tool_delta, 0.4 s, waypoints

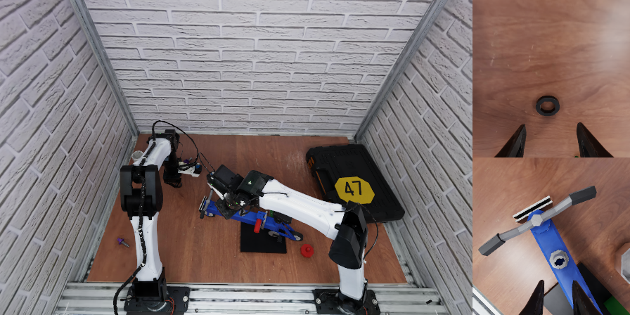R -21 730 374, -27 92 29, 72 -1 69, 28. L -243 848 553, 0 100 -1, 7 -1 -100, 50. Camera 891, 1 78 63, 100 -2 0

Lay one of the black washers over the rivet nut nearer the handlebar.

R500500500500500500501 L503496519502501503499
